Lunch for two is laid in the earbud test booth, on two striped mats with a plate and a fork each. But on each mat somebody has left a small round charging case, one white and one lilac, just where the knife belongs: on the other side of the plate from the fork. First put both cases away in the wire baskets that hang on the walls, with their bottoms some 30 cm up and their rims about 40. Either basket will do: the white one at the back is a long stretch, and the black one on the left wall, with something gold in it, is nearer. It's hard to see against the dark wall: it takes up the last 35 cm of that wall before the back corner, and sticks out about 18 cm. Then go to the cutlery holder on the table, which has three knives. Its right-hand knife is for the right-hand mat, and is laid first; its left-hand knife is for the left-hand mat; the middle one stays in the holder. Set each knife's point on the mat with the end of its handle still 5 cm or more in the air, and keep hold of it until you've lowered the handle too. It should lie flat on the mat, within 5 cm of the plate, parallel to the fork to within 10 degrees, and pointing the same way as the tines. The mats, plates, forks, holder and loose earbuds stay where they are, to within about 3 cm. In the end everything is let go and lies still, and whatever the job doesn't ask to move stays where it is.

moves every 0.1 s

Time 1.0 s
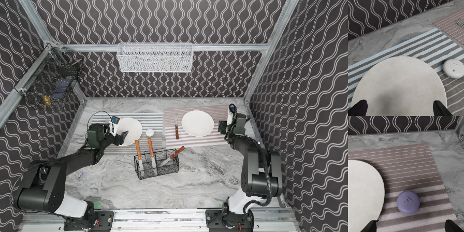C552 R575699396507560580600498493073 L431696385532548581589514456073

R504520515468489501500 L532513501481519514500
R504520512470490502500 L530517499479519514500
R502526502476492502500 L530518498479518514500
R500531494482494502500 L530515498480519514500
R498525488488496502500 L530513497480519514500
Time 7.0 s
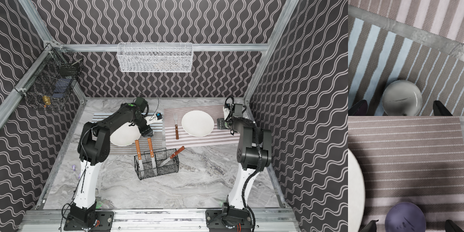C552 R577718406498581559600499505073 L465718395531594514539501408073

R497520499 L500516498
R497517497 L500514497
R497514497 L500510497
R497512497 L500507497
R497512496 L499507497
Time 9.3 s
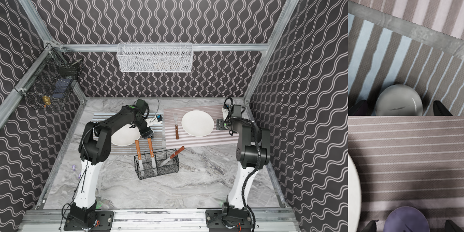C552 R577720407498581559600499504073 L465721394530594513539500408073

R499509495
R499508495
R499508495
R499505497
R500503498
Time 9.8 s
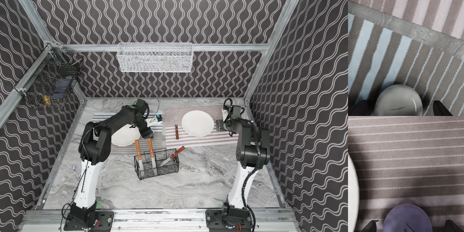C552 R577722406499582558600499504073 L465721394530594513539500408073

R500503498
R500503498
R500503498
R500503498
R500502499
R500502499
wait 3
R500501499500500500495 L500500500500500500495
R500501499500500500495 L500500500500500500495
R500501499500500500492 L500500500500500500492
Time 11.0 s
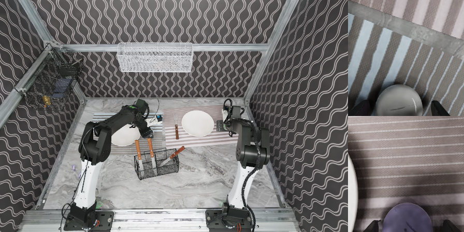C552 R577722406499582557600499504067 L465722394530594513539500408067

R500500500500500500492 L500500500500500500492
R500499500500500500492 L500500500500500500492
R500499500500500500492 L500500500500500500492
R500500500500500500492 L500500500500500500492
R500499500500500500492 L500500500500500500492
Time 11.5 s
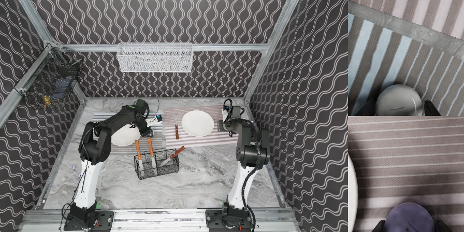C552 R577722406499582557600499504052 L465722394530594513539500408052

R500499500500500500492 L500500500500500500492
R500500500500500500492 L500500500500500500492
R500500500500500500492 L500500500500500500492
R500500500500500500495 L500500500500500500495
R500500500500500500495 L500500500500500500495
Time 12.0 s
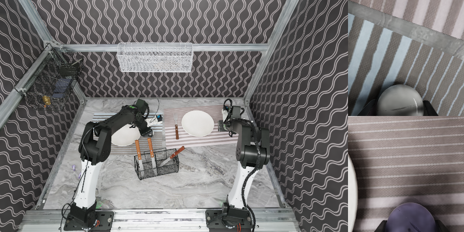C552 R577722406499582557600499504049 L465722394530594513539500408049

R500488502503500500506 L500489501503500499506
R500477503505499499500 L501478502505500498500
R496455503509499500500 L500458504509500497500
R493434504512498500500 L499436506514499496500
R481430498509497505500 L490426505516495496500
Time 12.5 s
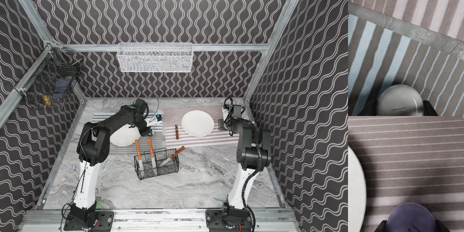C552 R576716406499579561600498504049 L465717393531594516540503408049

R470437491505495509500 L481421504517492497500
R462452484499494513500 L474428502515489499500
R459462480495493515500 L468439502513487500500
R458463479493493516500 L463447501511486501500
R458461478493493516500 L461449498510485502500
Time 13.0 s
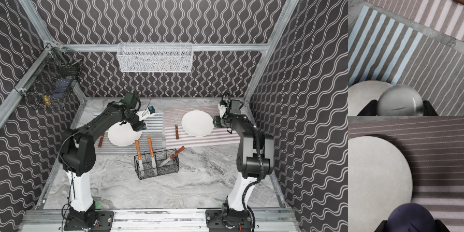C552 R563705400484581556599512510049 L456698392528591531550514414049

R469464484496495512500 L472457499509489501500
R468464482496495513500 L472456497509489501500
R466464480496495514500 L469456495509488502500
R460461477495493516500 L463452493509486502500
R468463483498494513500 L470456496509489502500
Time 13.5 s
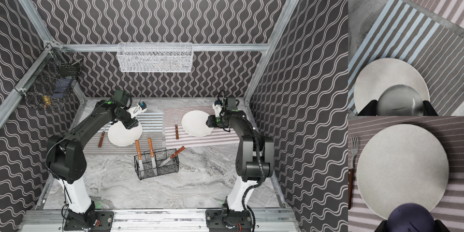C552 R551699394470583547595527513049 L446688391521589540560521423049

R467462482498494513500 L470455496510489502500
R465462480496495514500 L469456494509488502500
R459460476495494516500 L463454492509486502500
R467462481497495513500 L468458493509488501500
R467461479497494514500 L468456492509488502500
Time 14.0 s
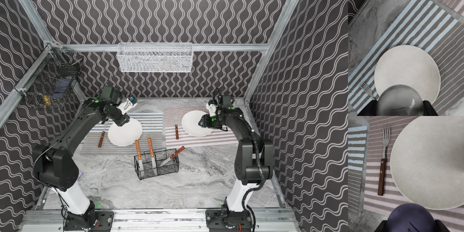C552 R539694388457581539590540515049 L437678389514586548569527432049

R465461478496494515500 L468456491509488502500
R459459474495493517500 L464453490509486502500
R466462478497494514500 L469456493510488502500
R467460477497495515500 L469451494511488502500
R466459477496495515500 L468447494512488502500
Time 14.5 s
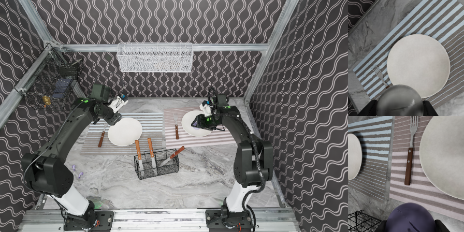C552 R528688382444577531583553516049 L427671386505585552575531442049

R460457474495494517500 L463442493513486502500
R467460478497494515500 L469447494513489502500
R467460477497494515500 L470446492513489502500
R466459476496495516500 L469446491512488502500
R460456473495494518500 L463443491513486503500
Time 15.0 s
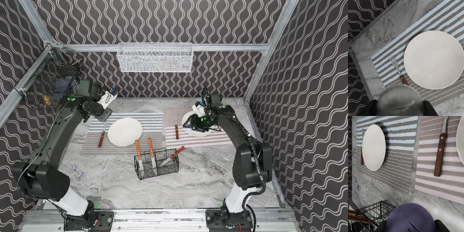C552 R515682375433571522574566515049 L417660385496582557581536454049

R468459477497494515500 L469449491512488503500
R469459477497494516500 L469448489512488503500
R468459476496494517500 L468447488512488503500
R461456473495493518500 L463443487513486503500
R468459477497494516500 L469450488512488503500
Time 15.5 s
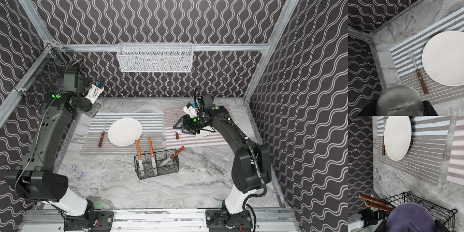C552 R503676368423562512563577512049 L406650383486578561585541468049

R469459478497494516500 L470450486512488503500
R469459478497494517500 L469448485512487503500
R463457474496493519500 L463443484513485504500
R471462477497494516500 L470451487512488503500
R472463477496494517500 L469456489511488504500
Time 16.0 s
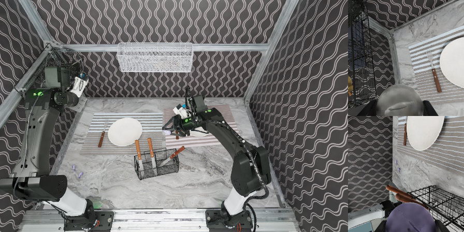C552 R490669362414551503551586509049 L396637381476572565587545482049

R471463477495494517500 L466460490509488504500
R466462474494492519500 L460454492510486505500
R462460471494491520500 L456459502510487506500
R464458472494491520500 L456469510508489507500
R467457474494491520500 L456477515507490507500
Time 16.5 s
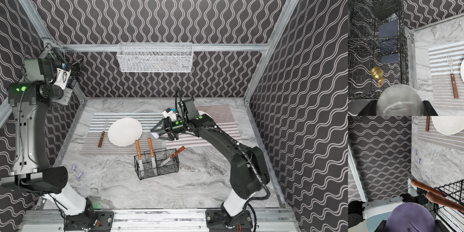C552 R476664354407536493537593500049 L382628383464566566587549498049

R468456475494491520500 L459484521505493508500
R470458476494490520500 L462485524506495509500
R471460476494490520500 L464483526507497510500
R470461477493489520500 L465485528507498510500
R469464477492489520500 L465485530508498509500
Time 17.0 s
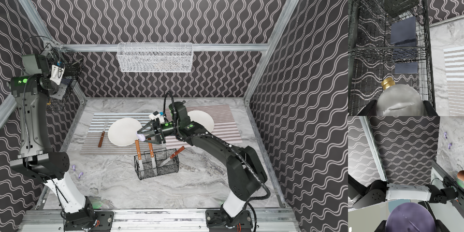C552 R463656346403516481518598490049 L369633393458567561585553501049

R478471484495491515500 L474482521508498508500
R484475487496493513500 L477486520507498507500
R489476490498494512500 L479488518507499506500
R491479492500495510500 L480484515508499506500
R495485493501496507500 L482488511506499505500
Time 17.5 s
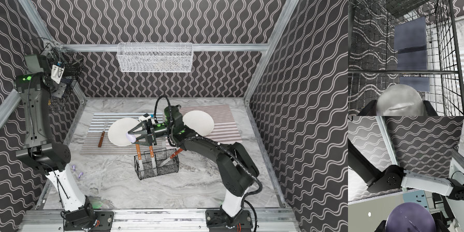C552 R456651342404502474507598482049 L362639400456567559584554501049

R499487495503498505500 L487489509505499504500
R502488497504499504500 L491484507506500504500
R502490497504499503500 L492485505506500503500
R502492497503499503500 L493486502505500502500
R502492497503499502500 L493488502504500501500
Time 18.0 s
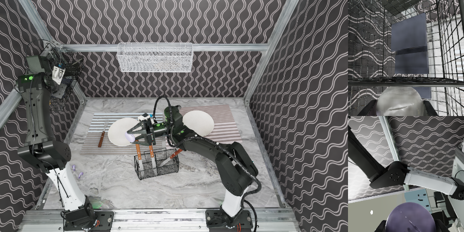C552 R456650342404500473505598481049 L361642402456569558584554500049

R502492497504499502500 L493488502504499502500
R502493497504499502500 L493490501503499501500
R502493497504499502500 L494492500
R502493497504499502500 L495494500502500501500
R502493497504499502500 L495496500502500500500
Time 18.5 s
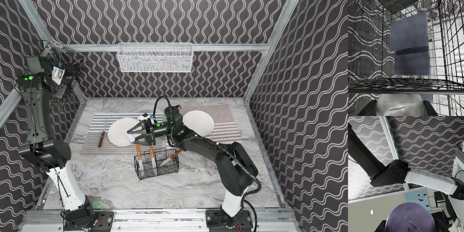C552 R456650342404500473505598481049 L360643403457570557585553499049

R502493497504499502500 L496496500
R502493497504499502500 L496496500
R501493498503499502500 L496495500
R501493498503499502500 L498492501
R501493499502500502500 L498491501
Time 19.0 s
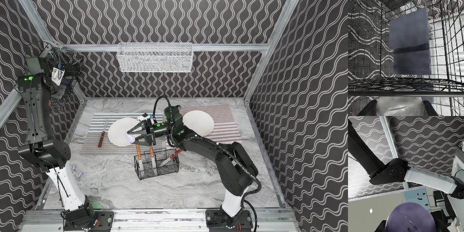C552 R456650342404500472505598482049 L359644402457570556585553499049

R501493499502500502500 L498490501
R501493499 L498490501
R501493499 L498490501
R501494499 L498490501
R501494499 L498490501
R501494499 L498490501
R501494499 L498490501
R501494499 L498490501
R501494499 L498491500
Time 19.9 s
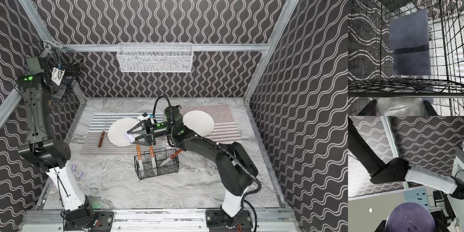C552 R456650342404500472504599483049 L359644403457570557585552499049

R501495499 L499491500
R501495499 L498492500
R501496499 L498492500
R501496499 L498492500
R501496499 L499492500
R501496499 L498492500
R501496499 L499492500
R501496499 L498492500
R501496499 L499492500
R501497500 L499492500
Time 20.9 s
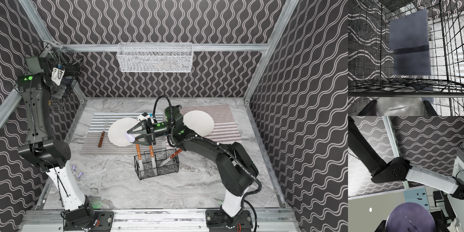C552 R456649341404499472504599484049 L359644403457570557585552499049

L498492500
L498492500
L498492500
L498492500502500501514
L498492500502500501510
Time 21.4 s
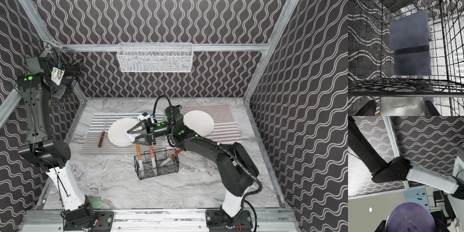C552 R456648341404499472504599484049 L359643403457570558585553500057

L499493500502499501505
hold
hold
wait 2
L500491498502500503500
L500480498505499505500
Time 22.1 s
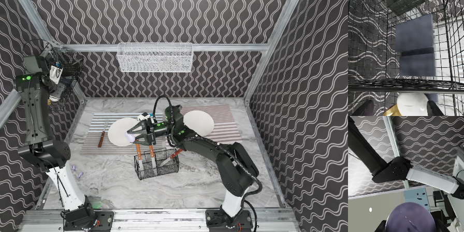C552 R456648341404499472504599484049 L358642403456568558585553501059

L502465494509499507500
L506450491513500509500
L518441477514501508500
L528436462513501506500
L534444456511502503500
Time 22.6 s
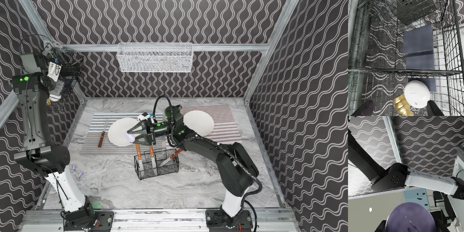C552 R456648341404499472504599484049 L364630398454561565582558504059

L534457456508501500500
L531476458504500497500
L520491471501499497500
L520498471499500495500
L522499467499501494500
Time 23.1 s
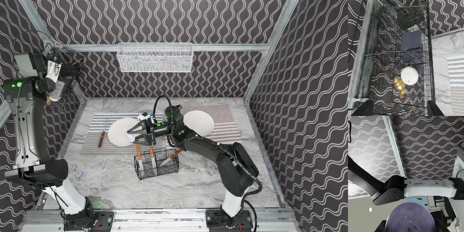C552 R456648341404499472504599484049 L374622387457558569583556504059

L529497460500502493500
L525493466502502494500
L525493465504505492513
L525499464503507490513
L528505463502509488508
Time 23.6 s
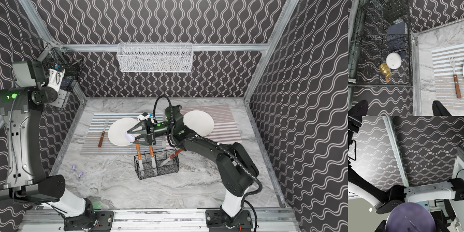C552 R456648341404499472504599484049 L384623375466562571587549499072

L530504463504512486500
L532506462506514485500
L527506469505513487500
L529504473507513486500
L532504476508514486500
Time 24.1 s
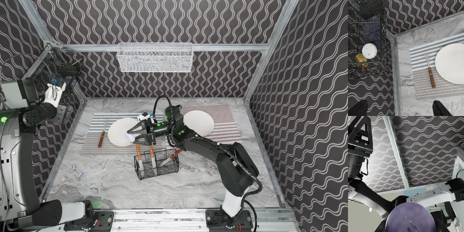C552 R456648341404499472504599484049 L393627361486564575593535488072

L531507477506513486500
L534506475507513486500
L536504475508512485500
L536507474507512485500
L538506474507512484500
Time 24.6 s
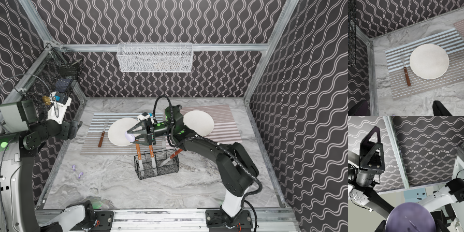C552 R456648341404499472504599484049 L405633349507562578595520476072

L539506475508512484500
L539508476507512484500
L541508476507513484500
L542506477508513484500
L541507479507512484500
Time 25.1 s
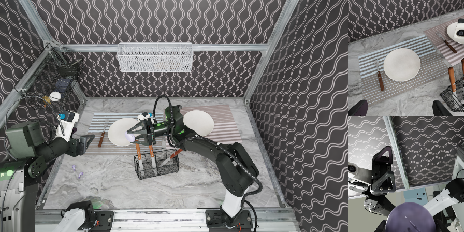C552 R456648341404499472504599484049 L419639339528554579593505464072

L542506481508512484500
L542503483509511484500
L539503487509510484500
L532500492509507486500
L524496498509503488500
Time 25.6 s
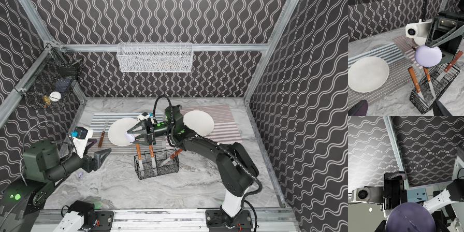C552 R456648341404499472503599484049 L436644330551543574584493446072

L520493502509501490500
L515492503509499491500
L510491504508498492500
L507491504508498493500
L506491504507498494500
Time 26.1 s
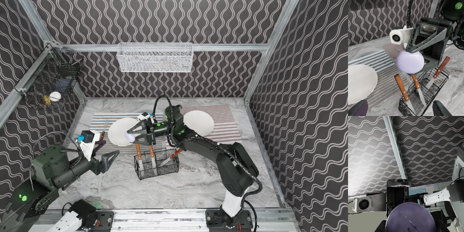C552 R456648341404499472503599484049 L443645329558535574581490442072

L507492502506499494500
L507493501506500495500
L506493501506500495500
L505494501506500495500
L503493501505499495500
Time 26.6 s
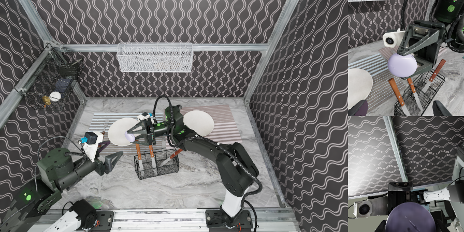C552 R456648341404499472503599484049 L446646329560532573579489440072

L501492502504499496500
L500492502504499497500
L499493501504499497500
L500493501504499497500
L499493501504499497500
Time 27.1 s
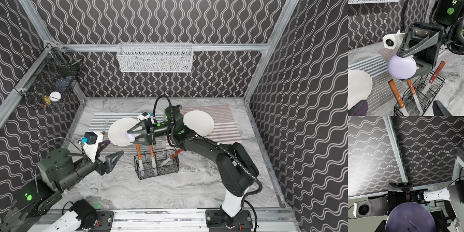C552 R456648341404499472503599484049 L446645329560530574579489440072

L499494501503499497500
L499495500503500498500
L500495500503500498500
L500495500503500498500
L500495500503500498500
L500495500503500498500
L500495500503500498500
L500495500503500497500
L500495500503500497500
L500495500503500498500
L505497505503500498500
L509499511503500498500
L513502518503500498500
L516504522502499498500
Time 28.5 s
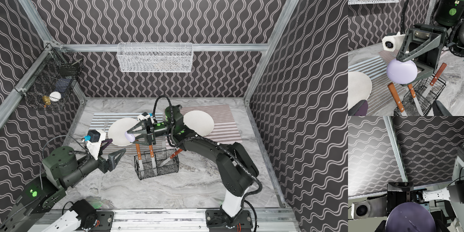C552 R456648341404499472503599484049 L449647332560531574579489440072

L516503522503499497500
L515498519504500497500
L509494514505500496500
L508492511505500496500
L508493509505500496500
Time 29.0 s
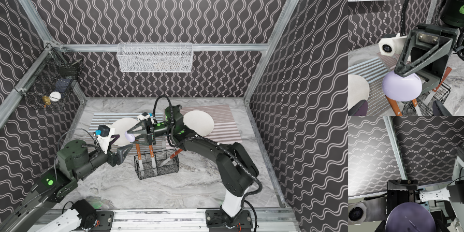C552 R456648341404499472503599484049 L453649338560531574579489440072

L509495509504500497500
L506497508503500497500
L505497507503500498500
L505497506503500497500
L506497507503500497500
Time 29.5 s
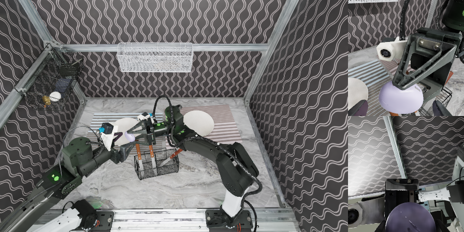C552 R456648341404499472503599484049 L455649341560530574579489440072

L506498508503500498500
L504497505503500498500
L502496503503500498500
L501495501503500497500
L501496501503500498500
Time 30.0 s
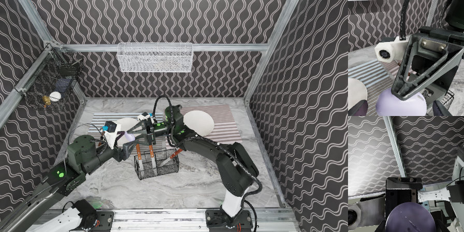C552 R456648341404499472503599484049 L457650343560531574579489440072

L501496500503500498500
L500496500503500498500
L500496500503500498500
L501496500503500498500
L501497500502500498500
L500497500502499498500
L500497500502499498500
L500497500502500498500
L500497500503500498500
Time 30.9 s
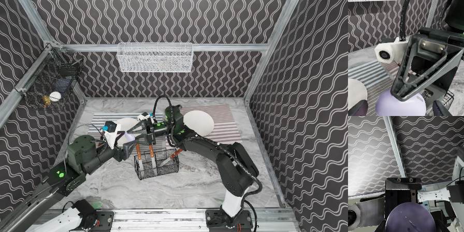C552 R456648341404499472503599484049 L457650343560531574580489441072

L500497500503500498500
L500497500503500498495
L500496500503500498495
L500495500503500498492
L500495500502500498492
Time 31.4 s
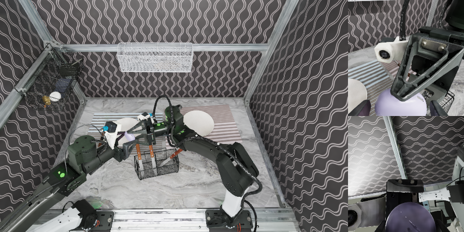C552 R456648341404499472503599484049 L457651343560531574580489441064

L500495500502500498492
L500495499502500498492
L500495499502500498492
L500495499502500498492
L500495499502500498492
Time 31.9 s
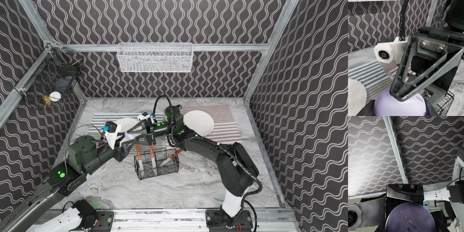C552 R456648341404499472503599484049 L457651343560530574579489440050

L499495500502500498492
L499495500502499498492
L499495500502500498495
L499495500502500498495
R500500499500500500519 L499495500502499498506
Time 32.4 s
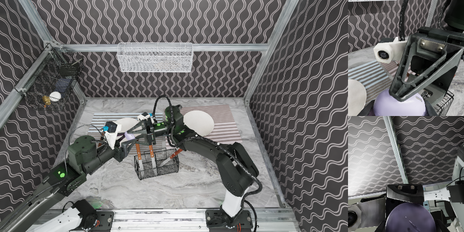C552 R456648341404499472503599484052 L457651343560530574579489440049

R500500500500500500519 L500495499
R500500500500500500512 L500495499
L499495500
L500495500
L500495499
R511500503 L500495499
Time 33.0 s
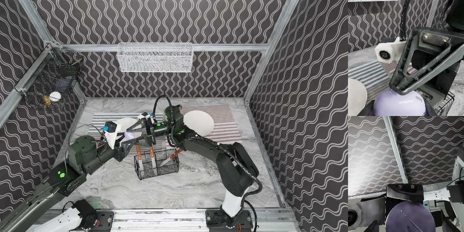C552 R456648341404499472504599484067 L457651343560530574580488441049

R521501506 L500495499
R534500508498501499495 L494493493
R544500508496502497495 L489491487
R546498503494501497492 L485490483
R542494497490501495492 L476491490499497504500
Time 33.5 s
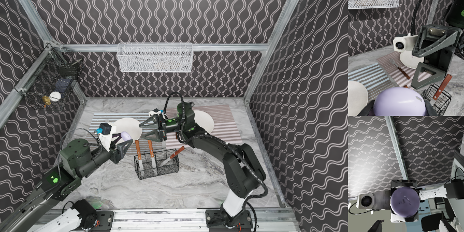C552 R468647347403499476503598483059 L454647340560526576580488441049

R536496494485502493492 L467492500495494509500
R530500492482502492492 L464488504495493511500
R528505493480503491492 L466485508495493512500
R526509494478504490492 L468490510493494514500
R525512495478504489494 L469493513492494514500
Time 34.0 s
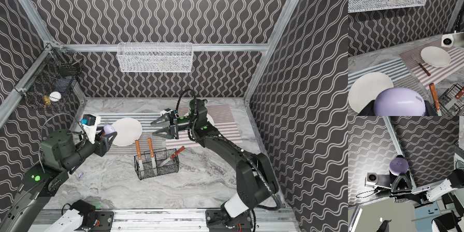C552 R479643347402502481508595469045 L438641345543536583590495456049

R525514494477504489500 L468493514492494515500
R526516494477504490500 L468492513493494515500
R525515494479504491500 L469490511494495514500
R525515493480504491500 L468489512494494514500
R525516492480504491500 L467489513493494514500
